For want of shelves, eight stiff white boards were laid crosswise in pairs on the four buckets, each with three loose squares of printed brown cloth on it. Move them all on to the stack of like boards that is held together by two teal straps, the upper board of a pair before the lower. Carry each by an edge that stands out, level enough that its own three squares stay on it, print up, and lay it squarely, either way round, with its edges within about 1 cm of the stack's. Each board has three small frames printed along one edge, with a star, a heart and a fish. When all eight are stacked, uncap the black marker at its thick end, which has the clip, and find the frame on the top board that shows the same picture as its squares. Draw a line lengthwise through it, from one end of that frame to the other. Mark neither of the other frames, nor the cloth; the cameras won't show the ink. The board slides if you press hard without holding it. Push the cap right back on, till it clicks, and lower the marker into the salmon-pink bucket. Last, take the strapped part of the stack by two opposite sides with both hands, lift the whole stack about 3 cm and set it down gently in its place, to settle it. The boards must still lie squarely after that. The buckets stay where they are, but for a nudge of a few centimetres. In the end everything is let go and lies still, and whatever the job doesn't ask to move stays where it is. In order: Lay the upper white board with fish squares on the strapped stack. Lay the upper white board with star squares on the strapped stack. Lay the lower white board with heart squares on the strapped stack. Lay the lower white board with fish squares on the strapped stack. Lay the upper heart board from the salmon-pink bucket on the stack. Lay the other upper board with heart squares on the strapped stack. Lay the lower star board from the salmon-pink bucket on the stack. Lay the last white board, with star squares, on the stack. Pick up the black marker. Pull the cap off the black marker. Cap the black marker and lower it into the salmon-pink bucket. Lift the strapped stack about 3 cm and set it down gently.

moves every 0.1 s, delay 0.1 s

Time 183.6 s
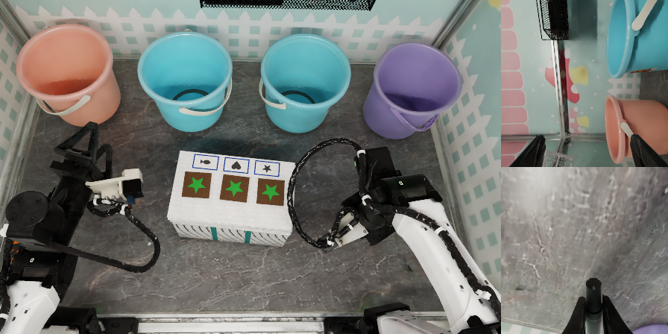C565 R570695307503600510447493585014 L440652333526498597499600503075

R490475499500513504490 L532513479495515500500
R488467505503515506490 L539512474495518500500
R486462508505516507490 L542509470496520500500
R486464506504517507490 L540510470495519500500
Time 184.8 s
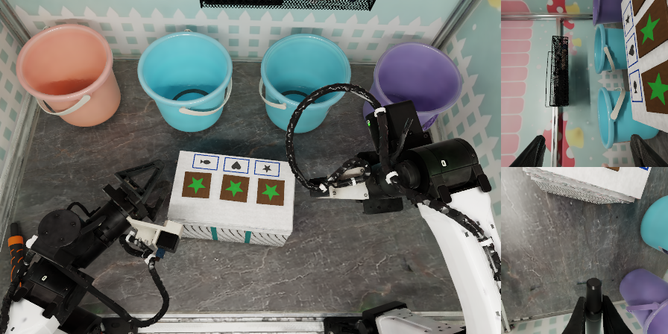C565 R560660315493596528488472595014 L470655316565503576498600498075

R480474513502520513490 L503489502503500497500
R477474516503522516490 L500487500504500497500
R476475518503523517490 L500488500503500497500
R476480518503523518490 L500490500502500498500
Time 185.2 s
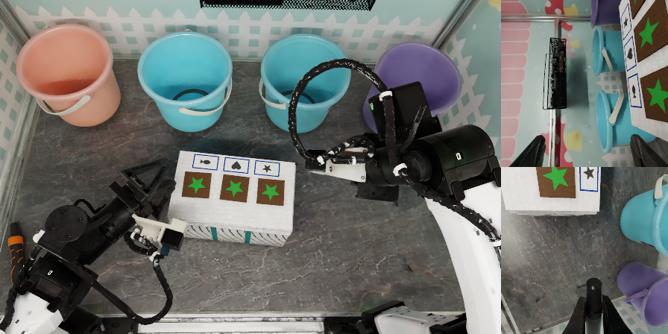C565 R555648319488593536511465593014 L472655318566504575497600497075

R475484520503522519490 L500491500
R475491521503522520490 L500492500
R473495524504522522490 L500495500
R471497527505521523490 L500497500
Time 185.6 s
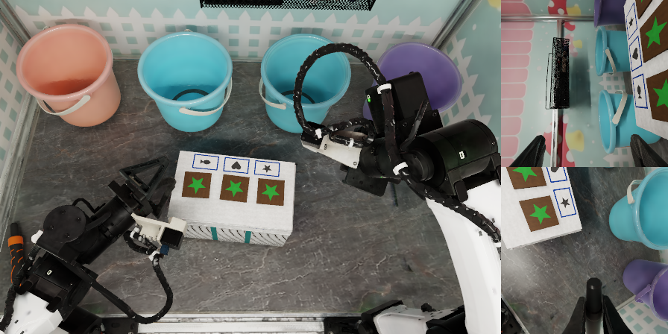C565 R549643321482589541535467588014 L472654318566503575498600498075

R470499527505521523490
R470497526506520524490
R470494525507520526490
R471492525507519527490
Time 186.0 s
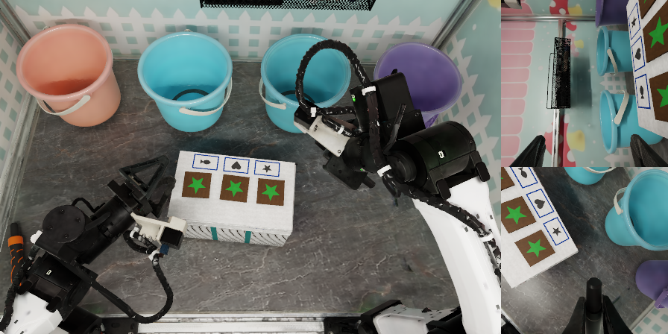C565 R543645326476585546557474578014 L472653318566502575499600498075

R471490525507519528490
R469489525507518528490
R469489525506517528490
R469488524506516529490
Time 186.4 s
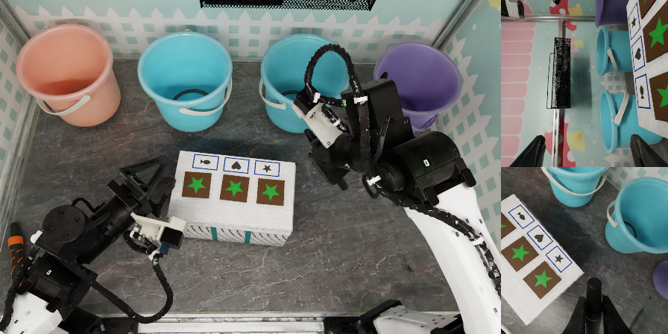C565 R537645330468579553574486566014 L472653318566502575499600498075

R470488524505516530490
R469487522505515530490
R469485522504514531490
R469484521504513531490
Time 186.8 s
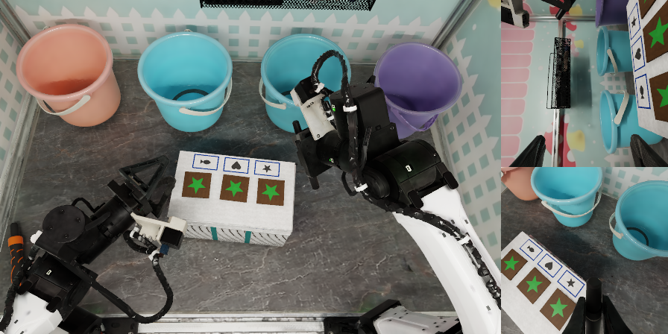C565 R530646334460571558585504553014 L472653318566502575499600498075

R470484520503513532490
R470484519503512532490
R470482518503511532490
R470482517502510533490
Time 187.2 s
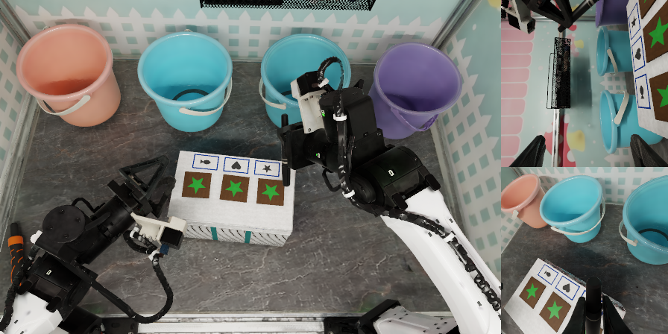C565 R523647337453563562588527540014 L472653318566502575499600498075

R470482516502509533490
R471483515501508533490
R471484514501507533490
R472484514501507533490
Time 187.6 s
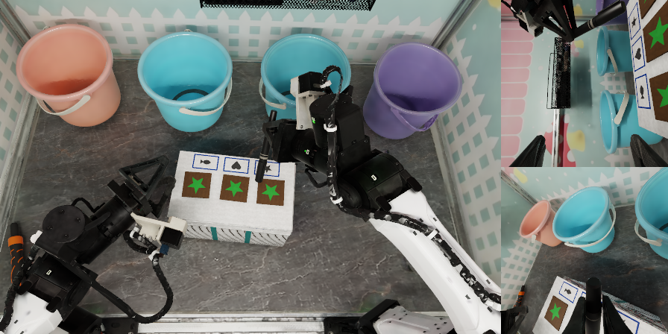C565 R516648340445553564582550529014 L472653318566502575499600498075

R472486513500506533490
R472487512499505534490
R472489512499504534490
R472493512498503533490
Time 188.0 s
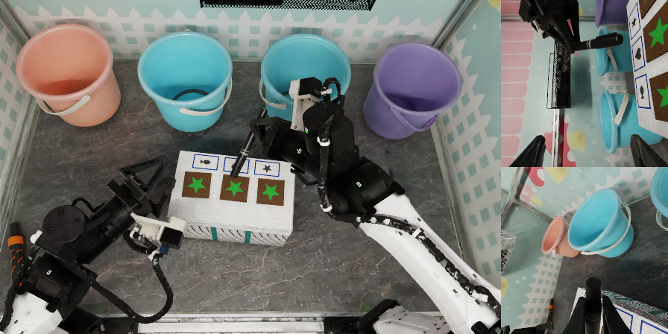C565 R510649341438542566568571519015 L472653318566502575499600498075

R471495512497502533490
R472496511496501532490
R473495509496500532490
R475494507496499532490
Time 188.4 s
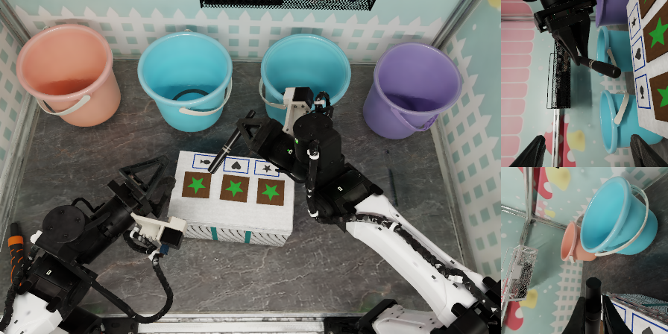C565 R504653344431531566548588509014 L472653318566502575499600498075

R477493505497498530490
R481491504499498525490
R483489503500498522490
R486488502501498519490
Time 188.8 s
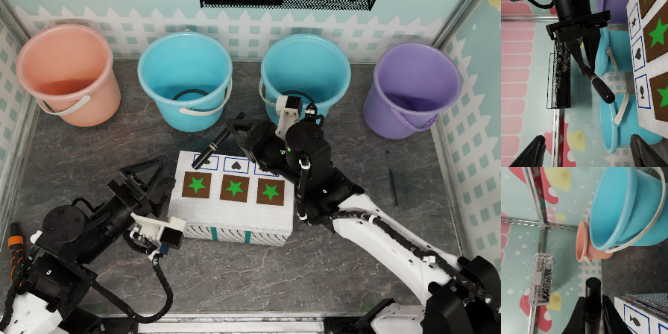C565 R499655345426521564527596500014 L472653318566502575499600498075

R487491501500497518490
R488495500500497516490
R488497500500497515490
R489498499500498514490
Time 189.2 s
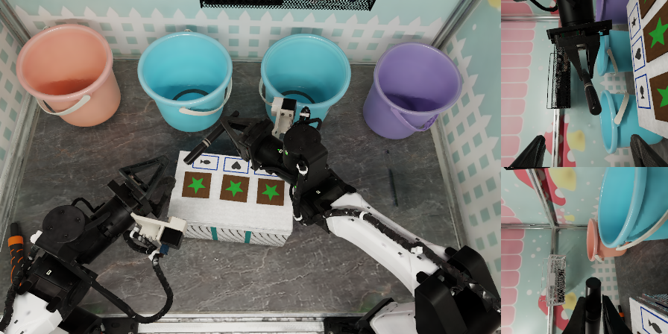C565 R496655346423513563514599496014 L472653318566502575499600498075

R491496499502498511490
R494494499503498509490
R496493500504499506490
R497495499504499505490
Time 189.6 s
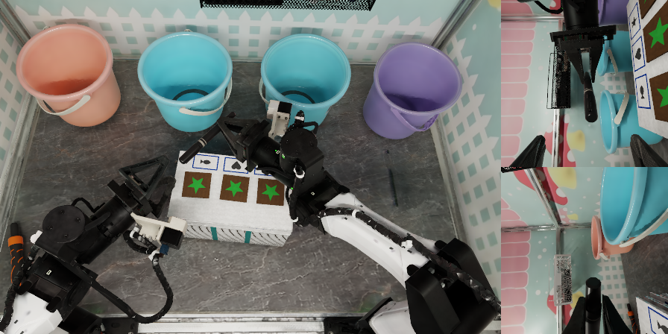C565 R494655345422510562507600493014 L472653318566502575499600498075

R497497499504499504490
R497497499504499504490
R497497500504499503490
R497495499504499503490
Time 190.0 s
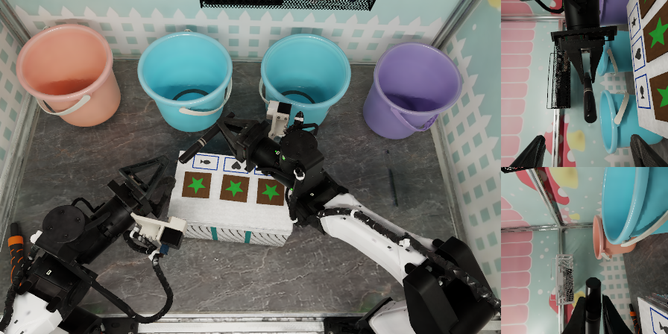C565 R494656345422508562505600493014 L472653318566502575499600498075

R499493499504499502490
R499494499503500502490
R500496500
hold
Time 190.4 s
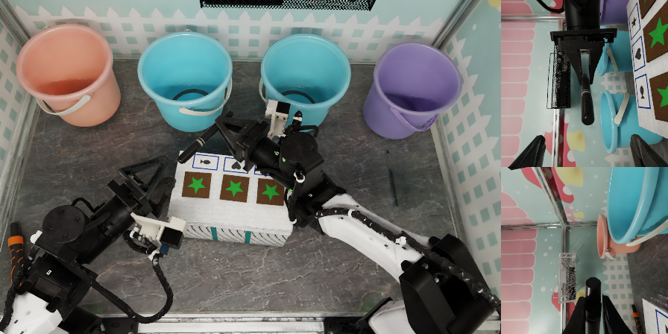C565 R493654345421504562503600496014 L472653318566502575499600498075

hold
R501502501
R501502500
R501502500
R500502500
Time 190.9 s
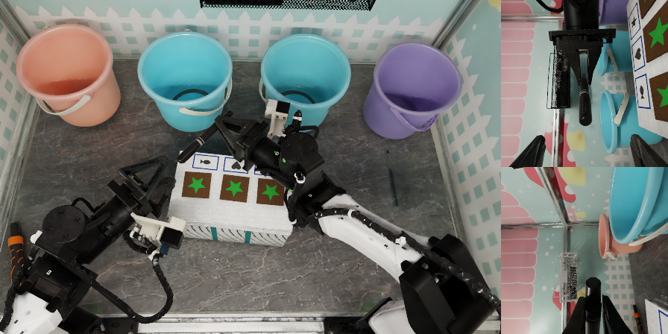C565 R493654345421503561502600497014 L472653318566502575499600498075

hold
hold
L506499504501499499500
L512497509501498499500
L516497514
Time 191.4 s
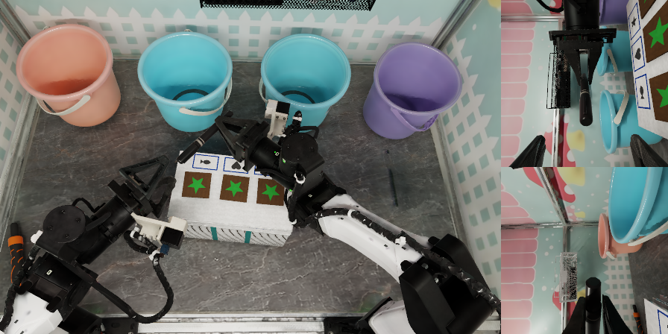C565 R493654345421503561502600497014 L472653318566502575499600498075

L514494516503497498500
L510494516503497498500
L508492512504498498500
L507488510504498497500
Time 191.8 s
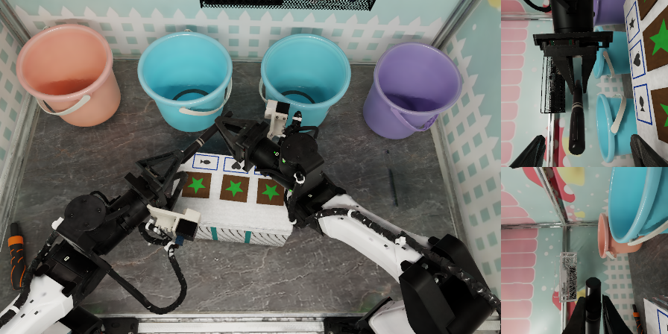C565 R493654345421504561502600497014 L477655322565505576497600496075

L507490508504499497500
L506493508503499498500
L506495508
L507494508
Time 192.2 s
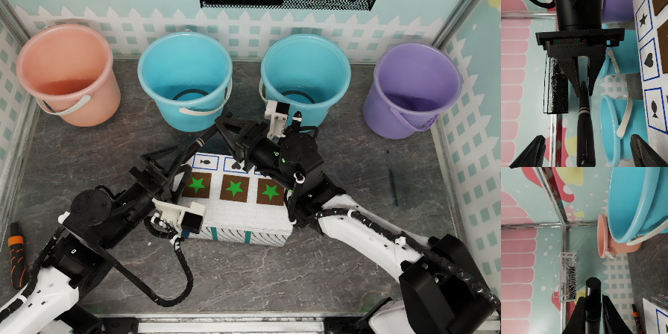C565 R493654345421504561502600497014 L479654325564503577498600498075

L506494505
L504495503
L502496502
L502497502
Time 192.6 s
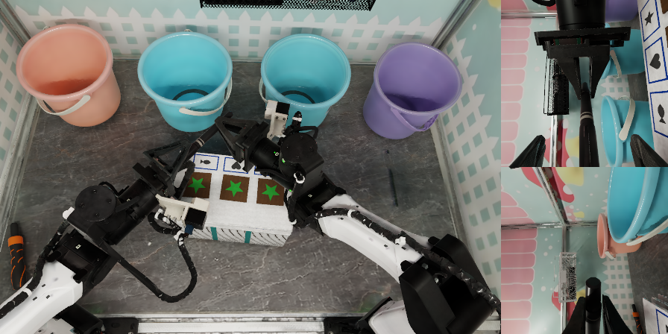C565 R493654345421504561502600497014 L480653326564502577498600498075

L502497501
L502498501
L501498501
L501498501
